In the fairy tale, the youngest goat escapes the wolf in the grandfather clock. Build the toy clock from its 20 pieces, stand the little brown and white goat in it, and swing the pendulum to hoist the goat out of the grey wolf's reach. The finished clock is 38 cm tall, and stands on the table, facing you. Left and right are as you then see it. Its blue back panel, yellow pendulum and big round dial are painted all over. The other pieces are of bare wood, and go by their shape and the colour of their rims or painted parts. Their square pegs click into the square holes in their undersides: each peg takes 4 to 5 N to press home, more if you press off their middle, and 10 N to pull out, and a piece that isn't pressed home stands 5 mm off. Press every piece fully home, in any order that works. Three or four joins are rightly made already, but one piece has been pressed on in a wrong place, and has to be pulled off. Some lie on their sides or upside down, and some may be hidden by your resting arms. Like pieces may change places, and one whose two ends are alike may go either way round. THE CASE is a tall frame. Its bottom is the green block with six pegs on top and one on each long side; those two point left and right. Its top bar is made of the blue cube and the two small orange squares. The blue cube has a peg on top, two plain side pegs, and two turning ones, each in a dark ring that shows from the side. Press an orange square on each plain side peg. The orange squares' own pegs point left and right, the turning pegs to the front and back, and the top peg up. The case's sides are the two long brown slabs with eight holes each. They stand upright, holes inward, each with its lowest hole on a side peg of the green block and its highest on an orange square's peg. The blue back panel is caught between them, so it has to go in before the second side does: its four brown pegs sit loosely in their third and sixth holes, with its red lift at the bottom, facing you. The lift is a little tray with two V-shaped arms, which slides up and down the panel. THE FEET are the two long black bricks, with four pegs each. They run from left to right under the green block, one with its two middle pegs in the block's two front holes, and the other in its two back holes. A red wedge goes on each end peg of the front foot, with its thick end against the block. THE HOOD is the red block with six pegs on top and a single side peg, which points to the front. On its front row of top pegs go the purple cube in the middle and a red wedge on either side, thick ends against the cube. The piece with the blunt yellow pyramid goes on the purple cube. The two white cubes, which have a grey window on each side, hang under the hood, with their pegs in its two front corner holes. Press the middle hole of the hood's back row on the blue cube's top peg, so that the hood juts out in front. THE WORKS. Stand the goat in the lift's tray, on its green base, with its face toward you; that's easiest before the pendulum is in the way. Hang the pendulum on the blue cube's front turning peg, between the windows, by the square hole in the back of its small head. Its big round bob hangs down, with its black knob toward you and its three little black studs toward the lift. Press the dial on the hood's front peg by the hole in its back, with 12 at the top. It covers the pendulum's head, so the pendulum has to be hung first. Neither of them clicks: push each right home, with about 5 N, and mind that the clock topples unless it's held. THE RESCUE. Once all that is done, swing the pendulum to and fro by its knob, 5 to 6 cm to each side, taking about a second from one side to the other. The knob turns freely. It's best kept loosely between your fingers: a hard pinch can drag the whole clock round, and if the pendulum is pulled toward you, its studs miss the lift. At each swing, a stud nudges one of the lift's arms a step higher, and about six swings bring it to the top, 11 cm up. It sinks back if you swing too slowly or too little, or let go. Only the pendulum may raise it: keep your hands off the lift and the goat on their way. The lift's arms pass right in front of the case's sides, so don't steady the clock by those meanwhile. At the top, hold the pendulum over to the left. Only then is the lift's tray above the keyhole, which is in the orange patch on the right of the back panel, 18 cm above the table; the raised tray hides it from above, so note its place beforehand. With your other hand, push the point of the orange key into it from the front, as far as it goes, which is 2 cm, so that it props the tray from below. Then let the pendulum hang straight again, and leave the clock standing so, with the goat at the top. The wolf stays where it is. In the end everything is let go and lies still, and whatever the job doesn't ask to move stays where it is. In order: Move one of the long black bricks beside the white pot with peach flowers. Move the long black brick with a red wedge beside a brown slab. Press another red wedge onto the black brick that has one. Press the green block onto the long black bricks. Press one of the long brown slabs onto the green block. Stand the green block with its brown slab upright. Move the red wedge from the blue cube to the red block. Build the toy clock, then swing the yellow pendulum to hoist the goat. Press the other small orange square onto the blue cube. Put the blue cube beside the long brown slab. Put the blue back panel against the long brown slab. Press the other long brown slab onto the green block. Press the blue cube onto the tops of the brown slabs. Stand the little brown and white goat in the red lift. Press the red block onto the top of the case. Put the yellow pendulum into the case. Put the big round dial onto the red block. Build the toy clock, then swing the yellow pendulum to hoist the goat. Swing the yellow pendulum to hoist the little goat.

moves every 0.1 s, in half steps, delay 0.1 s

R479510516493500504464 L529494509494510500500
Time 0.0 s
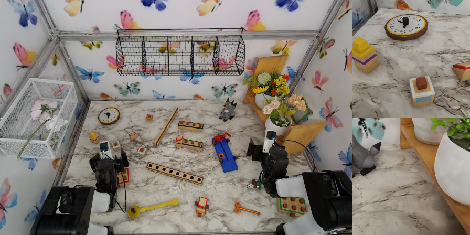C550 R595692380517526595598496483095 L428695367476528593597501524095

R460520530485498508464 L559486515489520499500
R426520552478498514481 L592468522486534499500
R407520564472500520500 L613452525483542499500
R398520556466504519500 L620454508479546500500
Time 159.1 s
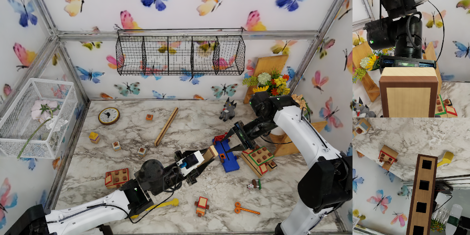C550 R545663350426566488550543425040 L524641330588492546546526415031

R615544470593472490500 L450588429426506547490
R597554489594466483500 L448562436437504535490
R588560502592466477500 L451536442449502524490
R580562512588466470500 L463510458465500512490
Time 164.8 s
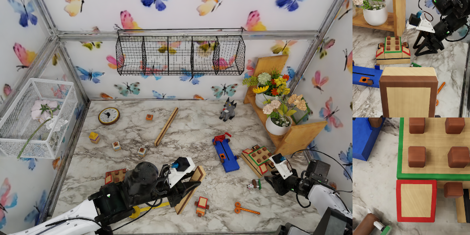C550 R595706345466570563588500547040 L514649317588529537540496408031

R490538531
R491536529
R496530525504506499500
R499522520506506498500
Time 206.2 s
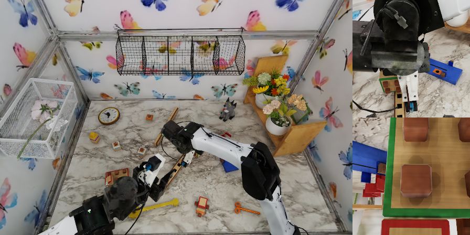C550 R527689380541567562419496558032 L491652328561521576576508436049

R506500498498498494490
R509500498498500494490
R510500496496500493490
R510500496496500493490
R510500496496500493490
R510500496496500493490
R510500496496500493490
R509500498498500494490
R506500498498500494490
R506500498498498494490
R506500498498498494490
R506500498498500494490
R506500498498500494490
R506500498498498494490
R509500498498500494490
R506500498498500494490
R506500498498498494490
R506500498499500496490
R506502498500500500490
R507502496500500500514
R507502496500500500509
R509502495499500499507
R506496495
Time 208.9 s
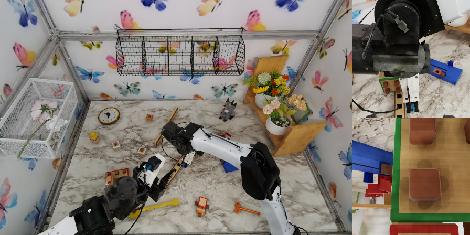C550 R528689379542566562419497559041 L491652328561521576576508436049

R476448457491510529500
R482454473492520548500
R500462494492532563500 L520522496484502509500
R514466506496540573500 L542544490468506518500
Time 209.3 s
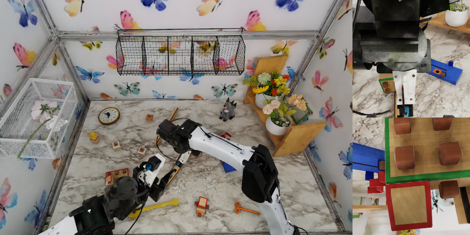C550 R523683376537570561423487562041 L491652328561522576577508436049

R520462514498542579500 L561562481446508529500
R515458516502542584500 L565576471428508537500
R505464514502540587500 L553580461418502541500
R498468515502540587500 L538584453415496543500
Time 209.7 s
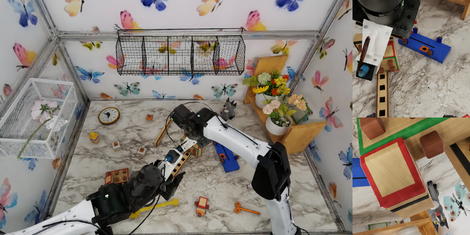C550 R530679380526580554448465578041 L502658328558548566574503433049

R492468518502538587500 L527586446415490546500
R490464519503538588500 L519576443419484545500
R489456521505536590500 L516570443422478545500
R490450522506536591500 L512568441426474547500
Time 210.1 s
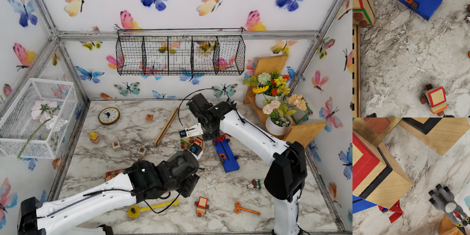C550 R534677384510585551482451585041 L512666325543580543578492437049

R489442523507534593500 L505568439430470551500
R489438523509532591500 L499566436435468553500
R489432521510530593500 L514564447443464548500
R489426521511528594500 L532560458452462540500
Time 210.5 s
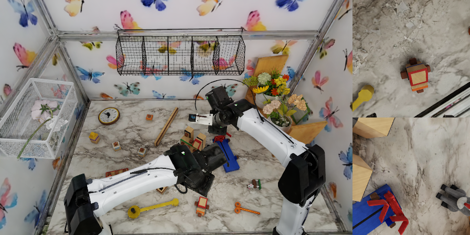C550 R539673388492584553520449584041 L520674321521596519587490452049

R492418518510524595500 L543562476466466528500
R492408518513522596500 L545568484476472521500
R495402512514518597500 L505568479482480522500
R496398504514514597500 L475564472486488523500
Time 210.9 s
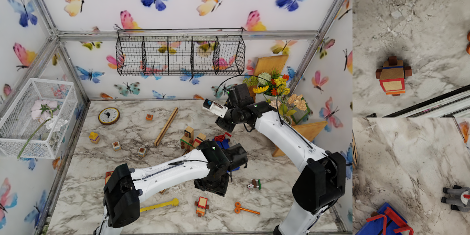C550 R545667391473576559554461575041 L530684321510599506594492467049

R500390497516508596500 L462544469489494521500
R503382492518506596500 L465532472493498517500
R514388480516506593500 L474516477495500512500
R524396470512506589500 L477512480497500511500
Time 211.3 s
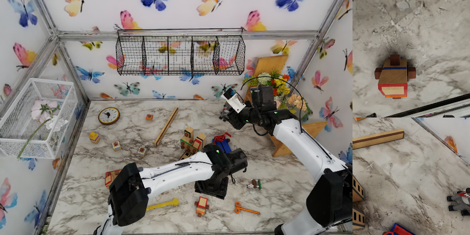C550 R552659391456560566576486563041 L529689320505600503596496471049

R527408468510506577500 L470496484497500511500
R526420466509504567500 L461484486497500511500
R513436470507502553500 L463484485497500511500
R506450473505500541500 L465484485495502510500
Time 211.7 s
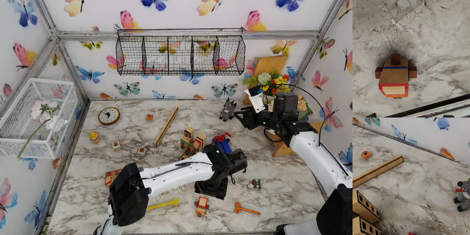C550 R562653388448545572584514552041 L528689320504600502596496471049

R494456481508494527500 L470486484497502508500
R487458485510490518500 L474486486498502507500
R482458486513488512500 L474486486498502507500
R481458488514488509500 L474486486498502507500
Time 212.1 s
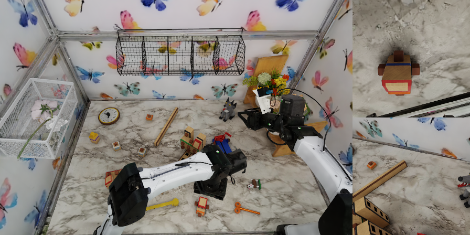C550 R564653386447542573585525547041 L528689319504600502596497471049

R476462492515488508500 L474488486498502507500
R469466495517488507500 L474488486498502507500
R472468496517488507500 L474488486498502507500
R476470494515488505500 L474488486498502507500
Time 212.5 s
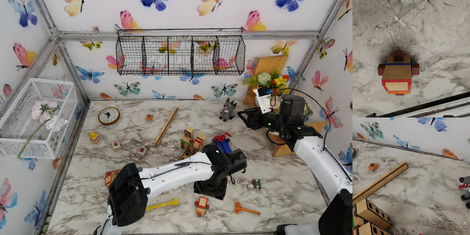C550 R563652386446541573584526547041 L528689319504600502596497471049

R482470495515488505500 L474490486498502507500
R483470493515490505500 L477492489498502507500
R482472495514490504500 L481498490498502507500
R483472493512490505500 L484506491497502508500
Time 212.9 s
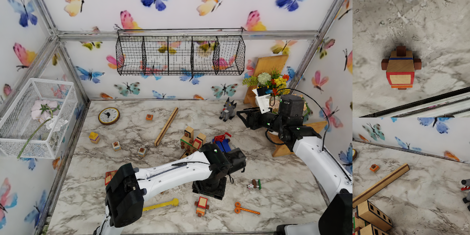C550 R563652387446540574584526548041 L526687319504600502596497471049

R483470493512490505500 L488508492498502507500
R483470493512488505500 L488508492498502507500
R483470493514488504500 L489508494498502507500
R483470493514488504500 L489508494498502507500
R483472493514488504500 L489508494498502507500
R483470493512488505500 L489508494498502507500
R483470493512488505500 L490506495498502507500
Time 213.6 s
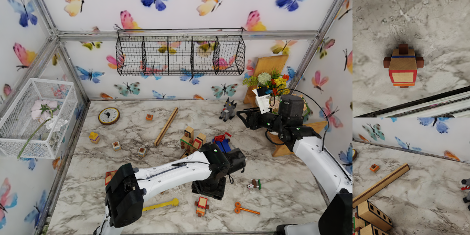C550 R563652387446540574584526548041 L526687318503600502596497471049

R483470493512488505500 L490506495
R483470493514488504500 L493506498
R483470493514488504500 L496506498
R483472493512490505500 L497506500
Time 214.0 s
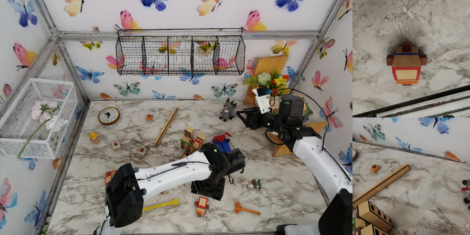C550 R563652387445540574584526548041 L525687318502600501596499471049

R485474492511490503500 L497506500
R485476492511490503500 L497506500
R485476492511490503500 L497506500
R485476492511490503500 L497506500
R485476492511490503500 L499506501
R485478492511490503500 L499506501
R485478492510490502500 L499506501
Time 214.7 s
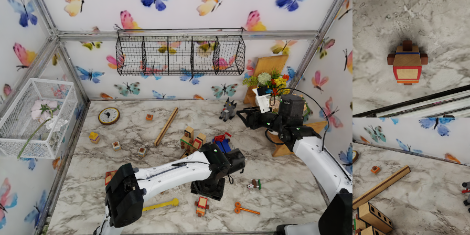C550 R562651387445539574583526549041 L525687318501600501596499471049

R488480492508492503500 L499506501
R488482492507492502500 L500506500
R489482491507494502500 L500506500
R491482492507494502500 L499506501
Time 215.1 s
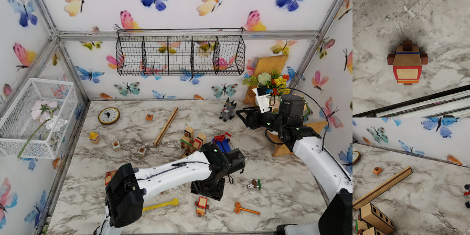C550 R562651387444538574583526550041 L525687318501600501596499470049

R491482492507494502500 L499506501
R491482492507494502500 L499506501
R491482492507494502500 L499506501
R491482492507494502500 L499506501
R491482492507494502500 L499506501
R492486494506496500500 L499506501
R495494497 L500506500
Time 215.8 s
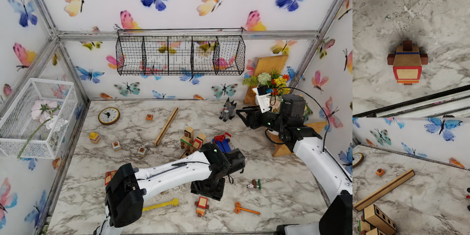C550 R561649386442536573582525552041 L525687318501600501596499470049

L500506500
L500506500
L500504500
L500504500
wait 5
L500510500
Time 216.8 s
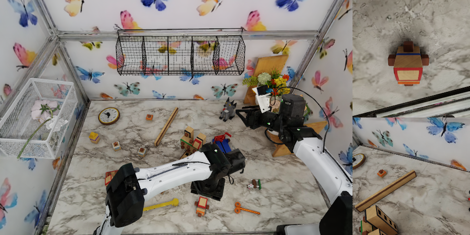C550 R561648386442535573581525553041 L524687318500600501596500470049

L499520501
L497534503
L500542506503500497500
L507546507503500495500
L511544509505500493500
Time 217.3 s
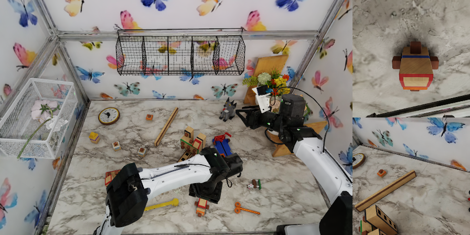C550 R561648386442535573581525553041 L522693317497600500596503470049

L516542509505500490500
L517544507505500490500
L517540507503500492500
L517534507503500492500
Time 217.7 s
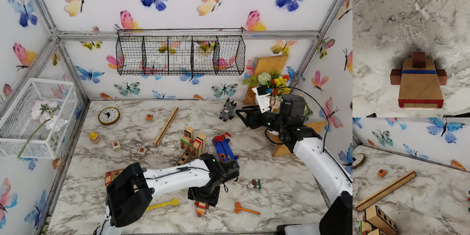C550 R561648386442535573581525553041 L522701317497600500595503470049

L517524507503500492500
L512520505503500495500
L510512505
L510506505
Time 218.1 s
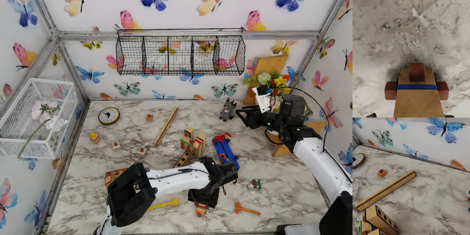C550 R561648386442535573581525553041 L523705318499600501595501470049

L510500502
L511494498
L511494498
L511494501
L511492501
L511492501
L511492501
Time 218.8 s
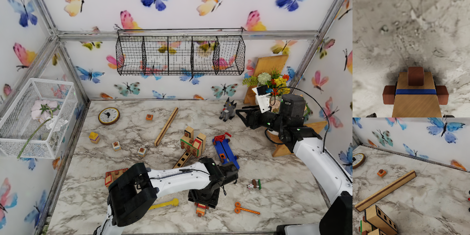C550 R561648386442535573581525553041 L523706318499600501595501470049

L511490501
L511490501
L510492499
L508494500
L507494499
L507494499
L507494499
L507494499
L507494499
L508494500
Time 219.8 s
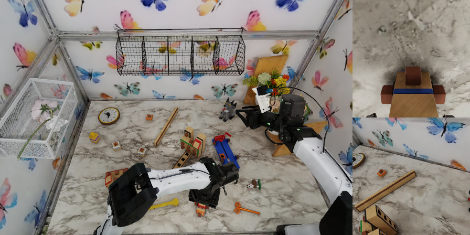C550 R561648386442535573581525553041 L524705318499600501595501470049

L504494502
L501498501
hold
hold
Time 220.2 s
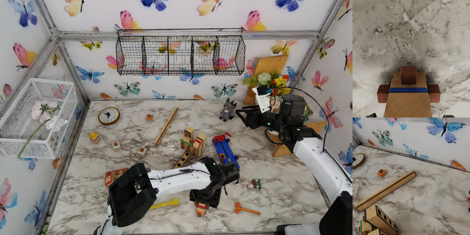C550 R561648386442535573581525553041 L524705318500600502596500470049

L500500500500500500466
L500500500500500500466
L500500500500500500482
L500500500500500500486
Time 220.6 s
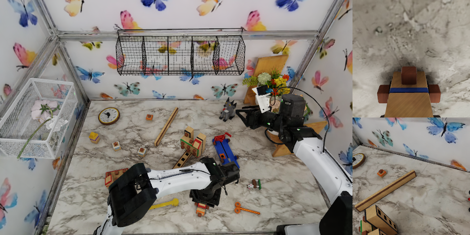C550 R561648386442535573581525553041 L524705318500600502596500470031

L500500500500500500486
L500500500500500500486
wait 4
L494480500
L489458497498500504490
L493434493496500501490
L496416490495498497490
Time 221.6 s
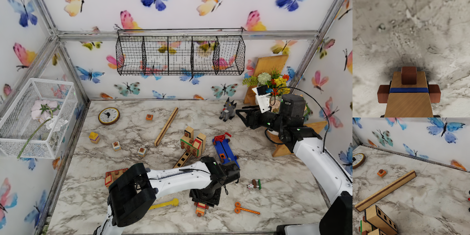C550 R561648386442535573581525553041 L524702318499600501596501471031

L516400497487496479490
L531384502482494462490
L529360520481490442490
L510340542483484427490
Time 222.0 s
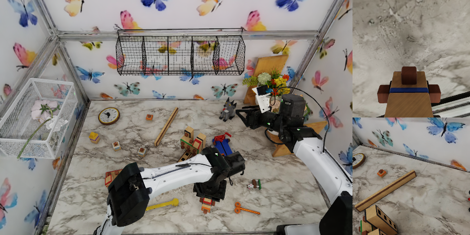C550 R561648386442535573581525553041 L529690318508600497596491472031

R478480496505496514513 L487328549488484420490
R455460492512492529513 L482324549493486417490
R431436476514486549508 L478332536499494421490
R420412464515484565500 L476340530503498422490
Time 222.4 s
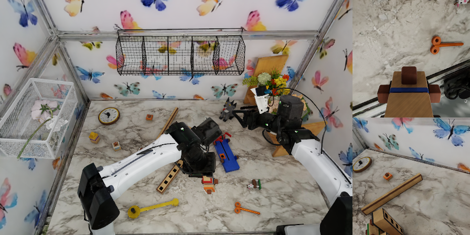C550 R557648385438530572578529555053 L524666328542591497590458487031

R421396447514478573500 L470342521509502425490
R426386435512472577500 L462336515516504424490
R435396421506466575500 L456330502523508426490
R442406410497462572500 L451330493530512428490
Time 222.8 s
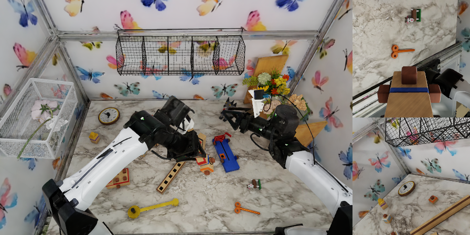C550 R543638376424505565558549565053 L517645334569573504573432491031

R449422398489456566500 L443338481535512434490
R455430390484454563500 L436346474540510440490
R464440382480450558500 L441370472538510450490
R469446375478448554500 L449386473538508458490
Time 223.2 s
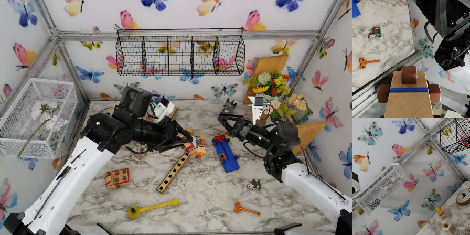C550 R534630360413482547525567570053 L505624333585550514552416484031

R481454370476444548500 L464416481532508469490
R488458363475442544500 L475440487528506478490
R494478385458444537500 L486458491522506483490
R496498405443446532500 L495468491519508488490
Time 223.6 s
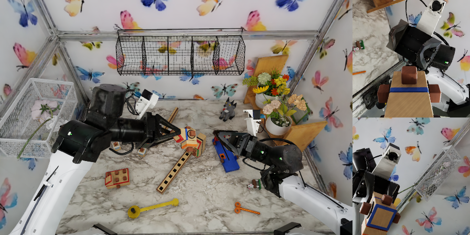C550 R529627340409467524489577563053 L499614331590538520542412477031

R487508440439456522500 L499470493519508488490
R474512464443464514500 L499472493518508490490
R467488478467474511500 L502484496518508490490
R468472491485486508500 L502496496518508490490
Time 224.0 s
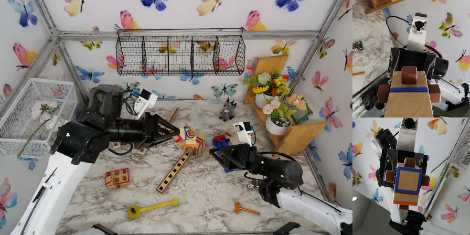C550 R525628327408463510469588537053 L498614331591537520542412476031

R480472507494496505500 L502494496518508490490
R490470519497504505500 L500480494519506488490
R497484527494506505500 L500466494522506489490
R496492528491508502500 L500466492522506489490
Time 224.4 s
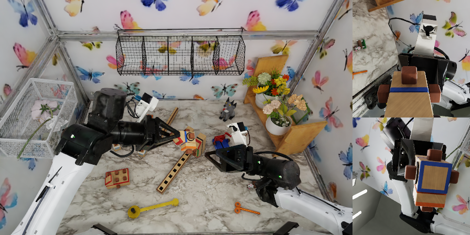C550 R522625324408462504465587534053 L499617332590538520542412477031

R496492520491508502500 L499470493519506488490
R498490513493508504500 L499470493518506490490
R498488513493508504500 L499472493518506490490
R499492517496508504500 L499472493518508490490
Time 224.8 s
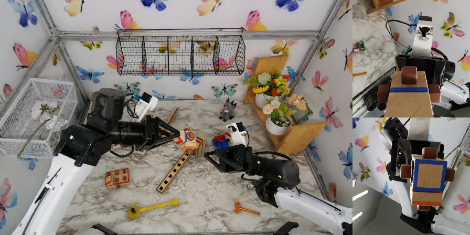C550 R522625324408462503465588533053 L498617332591537520541412476031

R499496523494508502500 L500472494516506491490
R499498523494508502500 L499472493516506491490
R499498523494508502500 L500472494516506491490
R499498523494508502500 L500472494518506490490
R499498523494508502500 L500472494518506490490
R499498523494508502500 L500472494516506491490
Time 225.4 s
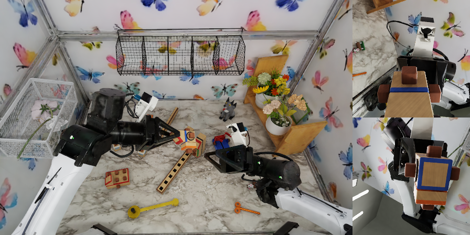C550 R522625323408461503464587533053 L499617332591537520541412476031

R499498520494508502500 L499472493516506491490
R498498515496506501500 L499472493516506491490
R499496511 L499472493516506491490
R498496507 L499474493516506491490
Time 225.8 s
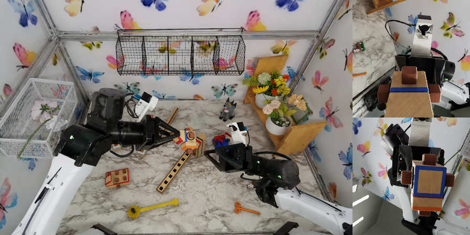C550 R522625325408460507464588532053 L499617332591537520541412476031

R498496504 L499472493516506491490
R498496504 L499474493516506491490
R498496504 L500476494515506492490
R500496503 L500478494515506492490
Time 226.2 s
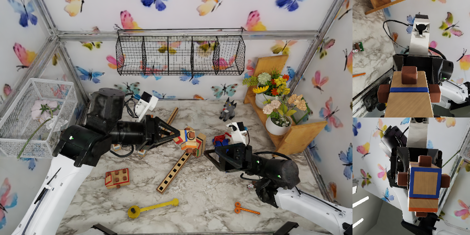C550 R522625325408461508465588531053 L499616331591536520540412475031

R500496503 L499478496515506492490
R500496503 L499478496515506492490
R500496503 L499478496515506492490
R500496503 L499480496513504494490
R500496503 L499480496513504494490
R500496503 L499480496513504494490
L499480496513504494490
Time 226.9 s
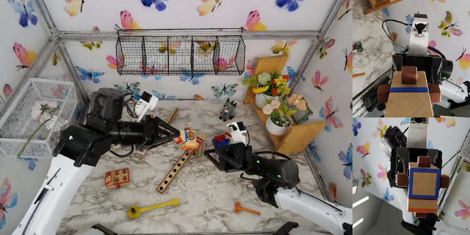C550 R522625326408461508465588532053 L499616331591536520540412474031

L499480496513504494490
L499480496513504494490
L499482496513504494490
L500488497509504495490
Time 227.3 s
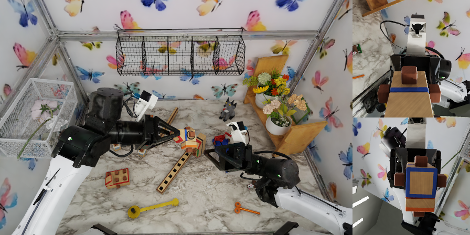C550 R522624326408461508465588532053 L498614331592534520539412471031

L501496499
hold
L501502501
hold
